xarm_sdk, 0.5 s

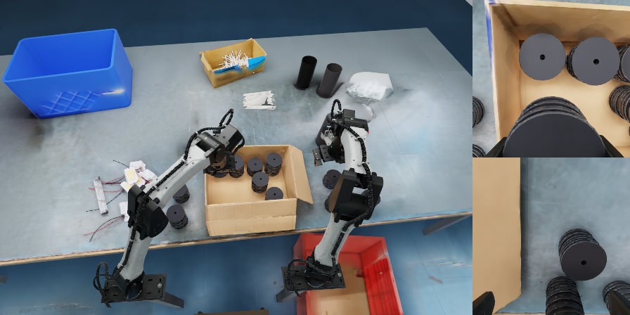R 384 -421 150, 10 -1 -100, 7 -100 2, 94. L 376 -1 176, 34 -2 -94, 2 -100 3, 67. Camera -125 -37 996, 55 -3 -84, -6 -100 0
right.set_servo_cartesian([384.1, -421.3, 149.8, 179.0, -5.6, 4.1])
right.set_gripper_position(847)
left.set_servo_cartesian([375.7, -1.0, 175.8, 178.2, -20.1, 1.8])
left.set_gripper_position(606)

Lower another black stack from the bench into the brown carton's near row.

right.set_servo_cartesian([375.3, -460.1, 108.3, 180.2, -0.2, 1.2])
left.set_servo_cartesian([377.2, -8.9, 154.8, 180.8, -19.5, 1.1])
left.set_gripper_position(233)
